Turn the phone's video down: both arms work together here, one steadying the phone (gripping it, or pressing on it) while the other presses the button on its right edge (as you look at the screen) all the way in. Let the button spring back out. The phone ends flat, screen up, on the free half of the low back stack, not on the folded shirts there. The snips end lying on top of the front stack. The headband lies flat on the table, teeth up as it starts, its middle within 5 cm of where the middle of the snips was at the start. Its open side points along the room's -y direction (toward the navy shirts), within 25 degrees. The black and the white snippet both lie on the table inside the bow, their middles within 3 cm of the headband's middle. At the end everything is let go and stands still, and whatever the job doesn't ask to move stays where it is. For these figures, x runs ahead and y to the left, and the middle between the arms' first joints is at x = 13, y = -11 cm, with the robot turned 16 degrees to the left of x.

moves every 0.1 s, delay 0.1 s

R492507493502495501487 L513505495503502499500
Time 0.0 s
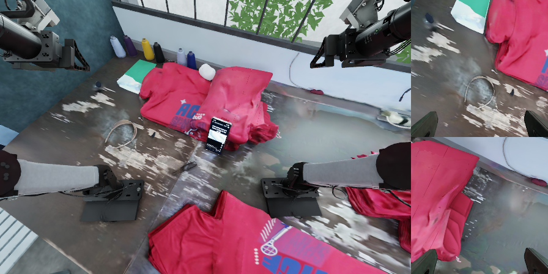C561 R589561342498586550600500504092 L408563338500588547600500500093

R485513487503491502487 L527510491505503499500
R478515482505487503494 L537511486508504499500
R481505487506488503500 L525502488508500499500
R478506487507487504487 L523503487508499498500
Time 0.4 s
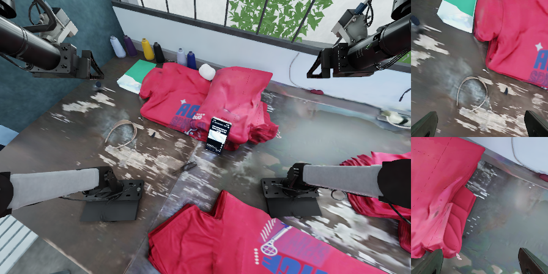C561 R586567338495587550600501509080 L417568336505586550600499492093

R475510487507485504487 L527508489508499498500
R471515482507483505494 L535513486507500497500
R476507488506486504500 L522506489506498498500
R476506488506485504488 L520506490507496498500
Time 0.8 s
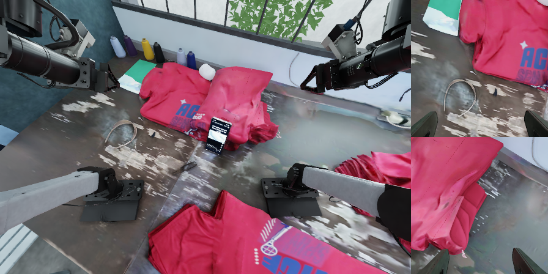C561 R581572333486584553598503521067 L428571332509583556599499486093

R474510487507484504488 L524508491508497498500
R471514482507483505494 L531511487509499497500
R477507487506486504500 L518506491507496497500
R476507488506486505487 L517506492507495497500
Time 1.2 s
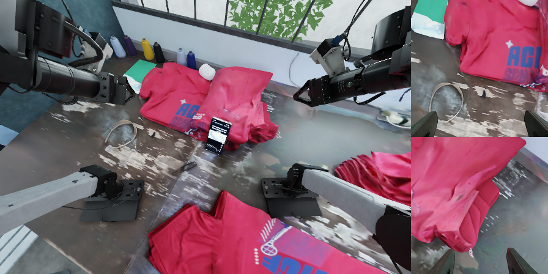C561 R575577328477581554594505533055 L439575328513579560598498481093

R474511487507485505487 L523507492508496498500
R471515482507483505494 L530511489509497497500
R477507487506486504500 L516505494508494497500
R477507487506486505487 L515505495508493497500
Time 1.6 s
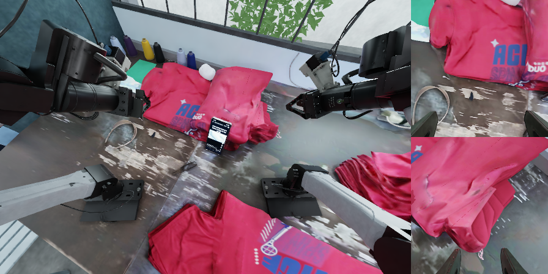C561 R569582323468578554589505544043 L449579323517575564597499476093

R475509485507485505487 L521505494510495496500
R472515481506483505494 L529509491510497496500
R478507487505486505500 L516505495508495497500
R478508487505486505487 L517506497508495497500
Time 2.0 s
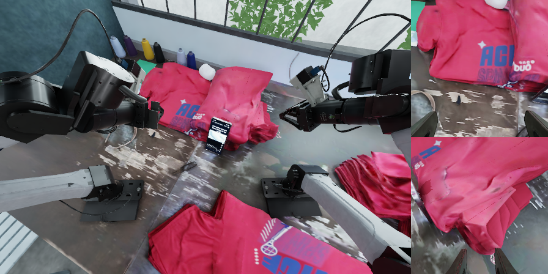C561 R563587318459574553583505556030 L459583319520570568596499472093

R476510485506485505487 L523507496509496496500
R472514480506483506494 L530512492509498497500
R479508485505487505500 L518508495507496498500
R479508487505488505490 L519507496508496497500
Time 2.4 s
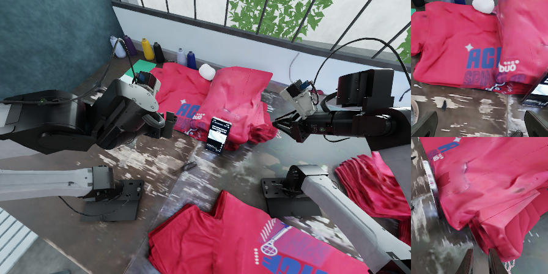C561 R557592313450571550575505566018 L469586316524565572595499470093

R476510488506486505490 L525506495510497496500
R473515484505484506500 L531512491510499497500
R481510488503489505500 L519509495508498499500
R479512491502490505493 L519507496508498498500
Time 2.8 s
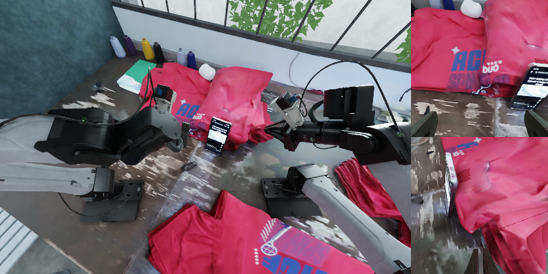C561 R551598310442567546564502577007 L479590312527559576594500467093

R475515494504489506493 L525507494509499496500
R472522492502488506500 L531512490509500498500
R483516494500493504500 L519510494507499500500
R482517499500494503500 L519509495508499498500
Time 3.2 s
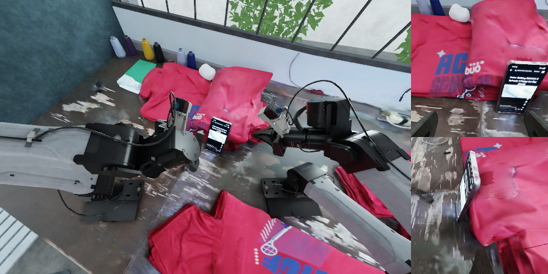C561 R543604308433562541553501585000 L489594309530554579593500464093

R478520505503492504500 L525508495509500496500
R473529504501490503500 L531515491510501498500
R483525500498493501500 L519513495508500501500
R492514497497497500500 L516516500508500502500
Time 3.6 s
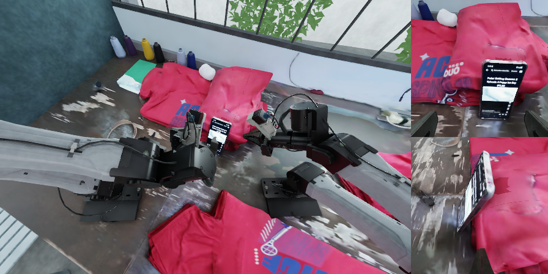C561 R536610311427557537544499590000 L499598306535547581592498461093

R496502498 L519519505509501500500
R497499499 L521526505509502503500
R498500500 L510524505507502507500
R498499500 L505520508506501506500
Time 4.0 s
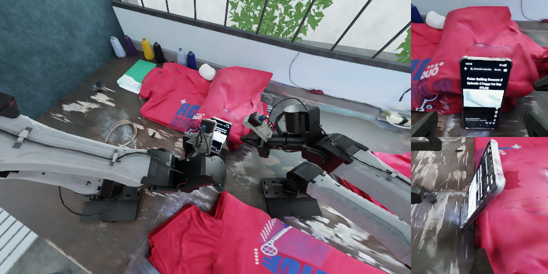C561 R534612310427558535543500590000 L508604306539540583591497459093

R498499500 L503516510505500504500
L502519512504500505500
L499518513503499505500
L499515512502499504500
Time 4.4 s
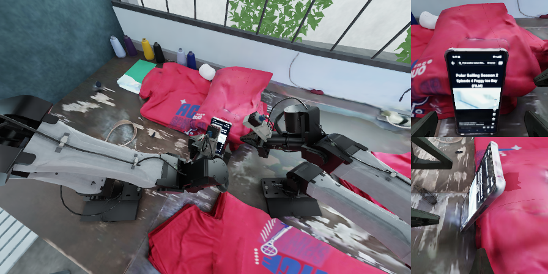C561 R534612310426558535543500590000 L511610308540537584590499457093

L499512509501499503500
L499512508
L500511508
L500512508501500502500
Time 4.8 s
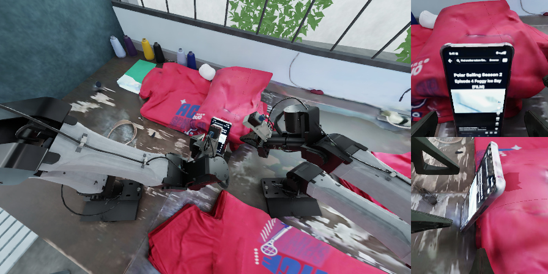C561 R534612310426558535543501590000 L511613310539537584591501458093

L500512508
L498510506
L497507505
L497504504
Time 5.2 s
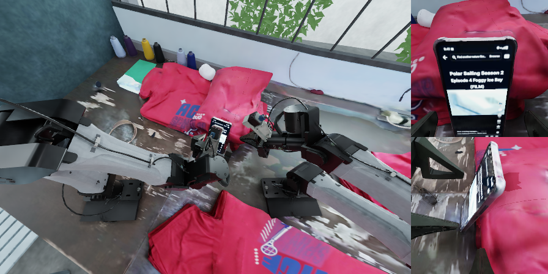C561 R534612310426558535543501590000 L512615311539536585590502457093

L498504504
L498504504
L498504504
L498503503
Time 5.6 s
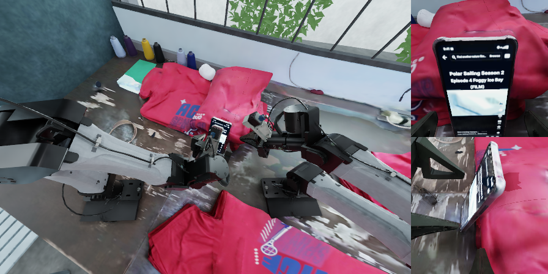C561 R534612310426558535543501590000 L512615311539536585590502457093

L499502502
hold
hold
hold
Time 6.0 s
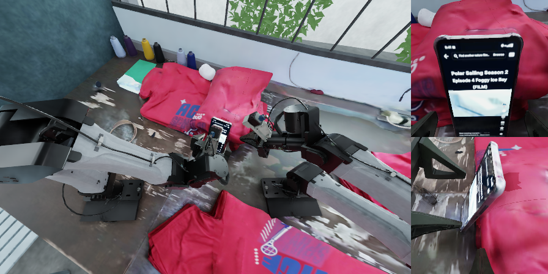C561 R534612310426558535543501590000 L512616312538537585591503458093

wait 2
R496500502 L501503503499500499500
R493499505 L502506505497501498500
R491499506 L503510507
R493498506 L503511505
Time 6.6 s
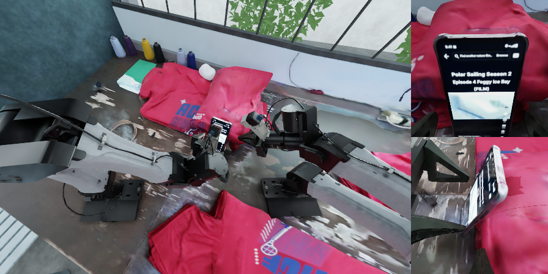C561 R532612311426558534542500591000 L512617313539537584591501458093

R494496506 L503511504
R496494506 L502507502
R495492506 L502506502
R494491506 L503506502
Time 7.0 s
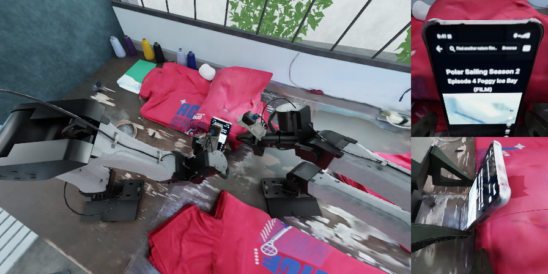C561 R531614312427559533542501591000 L513620315539538584590500457093

R493490507 L502507504
R493489508 L502508504
R495488508 L502505502
R497487507502501502500 L501503500
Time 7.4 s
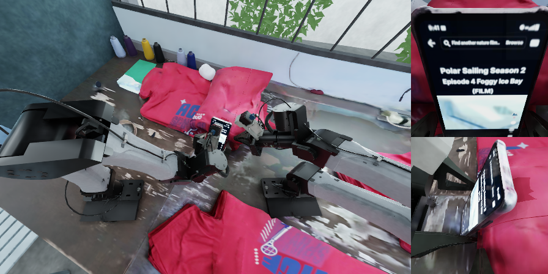C561 R529615312426560532541502591000 L513622316539538584590500457093

R498486507503501502500
R498486507503501502500
R498486508503501502500
R498488506502501502500
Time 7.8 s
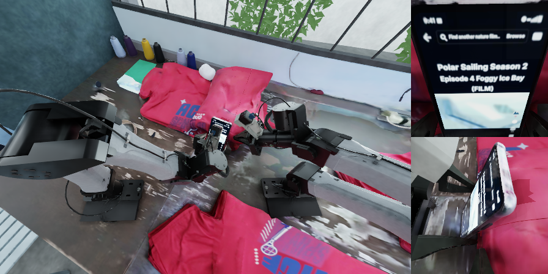C561 R529614312426559532541502591000 L513623316539539583590501457093

R499493503
R500497501
hold
hold
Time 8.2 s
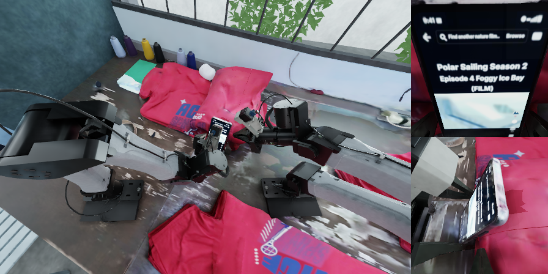C561 R528611313426558533541501591000 L513623316539539583590501457093

hold
L501499500501500500460
L501499500501500500460
L500499500500500500460
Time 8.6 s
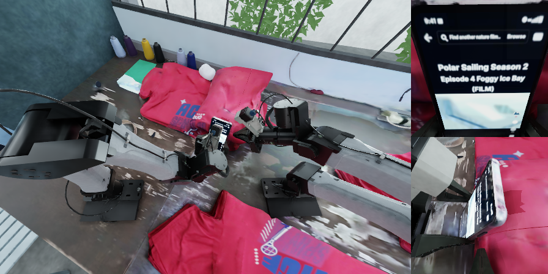C561 R528611314426558534542501591000 L513623316539538583590501457077

L500499500500500500460
L500499500500499500460
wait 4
R497499502
R494498504500501500500
R491498506
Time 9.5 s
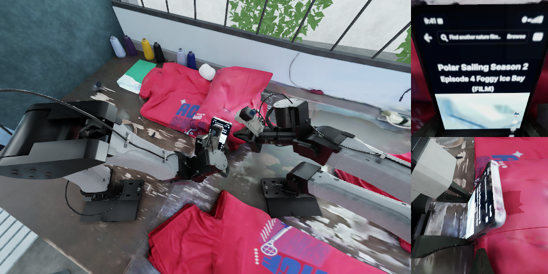C561 R528611314426558534542501591000 L513623316539539583590501457077

R491498507
R492498505
R492497505
R491497506
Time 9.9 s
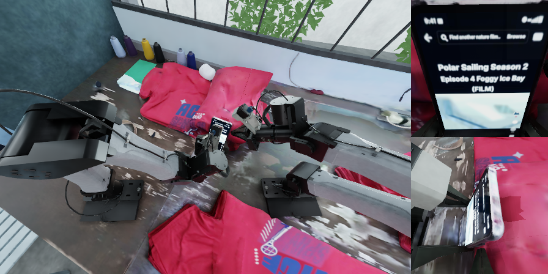C561 R526610315426558533542503591000 L513623316539539583590501457077

R493498505
R492498505
R491497506 L502499499
R491497506 L503499499
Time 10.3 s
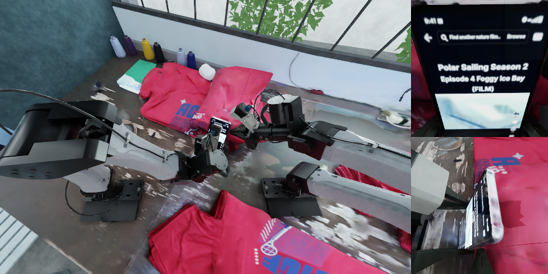C561 R525611316426559533543503590000 L513623317537538584591500459077

R493496505503500500500 L505499498
R494496504503500500500 L506499498500504500490
R494496503503500500500 L506499498500504500490
R494496503504500500500 L506499497500504500490
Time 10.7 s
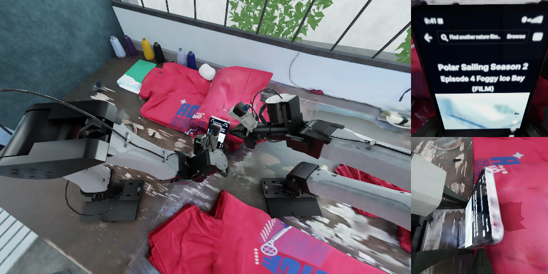C561 R524611317426559533543504590000 L512623317536538585592501461077

R495496503504500500500 L506499497500504500490
R495496503503500500500 L506500497499504500490
R495496503503500500500 L506500497499504500490
R495495503503500501500 L505499498500503499490
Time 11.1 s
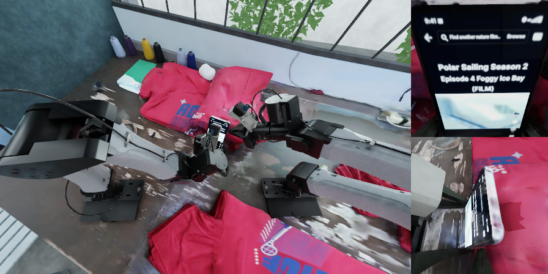C561 R524611317427559534544503590000 L512623317536538585592502461077

R495495503503499501500 L505499498500503499490
R495496502503499501500 L505500498
R495496502503499501500 L505500497
R495496502503499500500 L505500497
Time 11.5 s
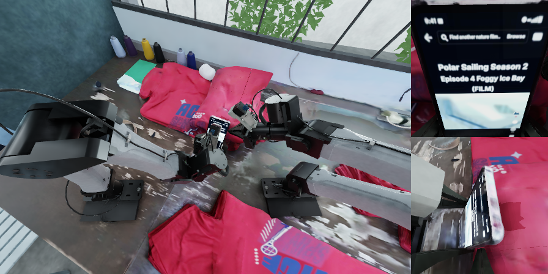C561 R524611317427559534544503590000 L512622318536537586592503460077

R504494496503499500500 L505500497
R514492491503499501500 L505500497
R518492486503496497514 L504500497
R516492485503493494506
R510492486504488490505 L496486497
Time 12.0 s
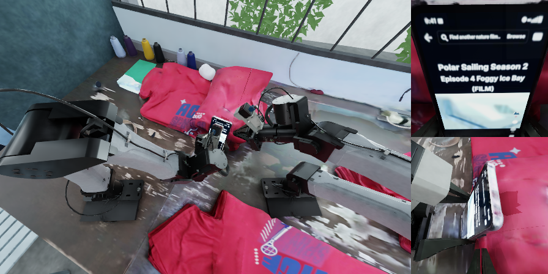C561 R529609313429562533545503589005 L513623317539538584590502457077

R506489488505485488500 L492472496498499499490
R503489490506485489506 L479468495494499501490
R501492492506485490500 L470464496490498498490
R501496492504487490500 L466464498488496495490
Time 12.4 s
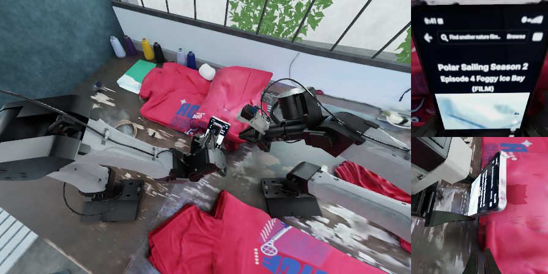C561 R532605309433570526535498594009 L509620315537547581588510454077

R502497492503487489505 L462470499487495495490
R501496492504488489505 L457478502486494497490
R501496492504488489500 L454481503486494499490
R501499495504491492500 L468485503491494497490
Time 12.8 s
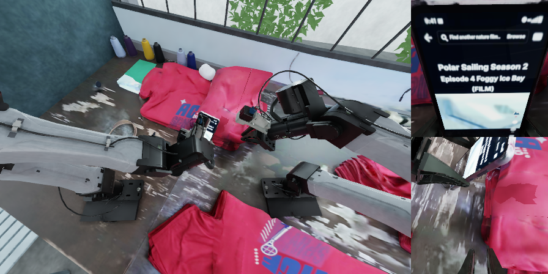C561 R533603307438576519525496597015 L496613312534560572588507453077

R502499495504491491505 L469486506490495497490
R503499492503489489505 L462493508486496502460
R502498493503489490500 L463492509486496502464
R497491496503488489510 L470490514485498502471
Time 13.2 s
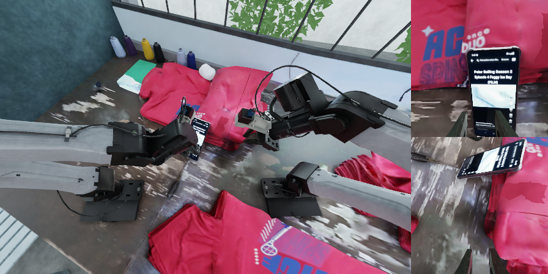C561 R534601304444581515517494598019 L484611314528570565590505457019

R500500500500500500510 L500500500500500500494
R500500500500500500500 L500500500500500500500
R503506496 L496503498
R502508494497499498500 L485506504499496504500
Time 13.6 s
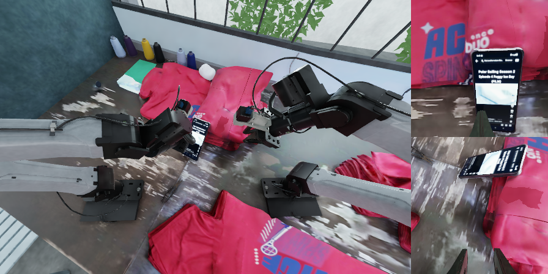C561 R533599304446583514514492599029 L483609315530574561589501455000

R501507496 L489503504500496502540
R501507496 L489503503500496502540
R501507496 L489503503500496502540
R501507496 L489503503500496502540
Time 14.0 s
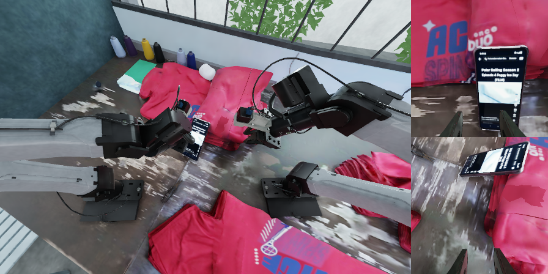C561 R534599304446583513514493599029 L483609315529574561589502455045

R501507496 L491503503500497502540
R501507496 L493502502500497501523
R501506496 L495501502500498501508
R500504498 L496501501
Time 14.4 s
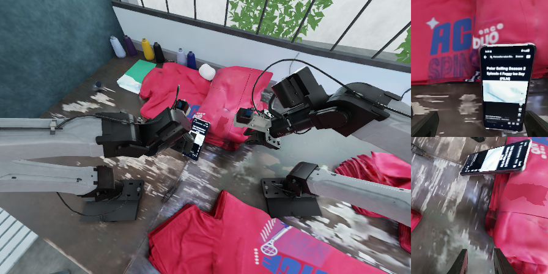C561 R534600304446583513514494599029 L481610315526575560590503456092

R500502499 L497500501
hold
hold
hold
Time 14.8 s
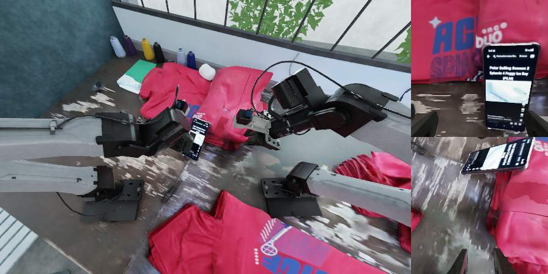C561 R534600303447584512513494599029 L480610316525575561590504457092

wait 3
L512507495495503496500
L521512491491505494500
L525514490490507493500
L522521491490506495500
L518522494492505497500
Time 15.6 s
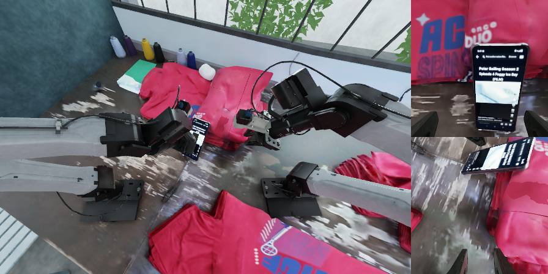C561 R534600303447584512513494599029 L484612315531576557589497455092

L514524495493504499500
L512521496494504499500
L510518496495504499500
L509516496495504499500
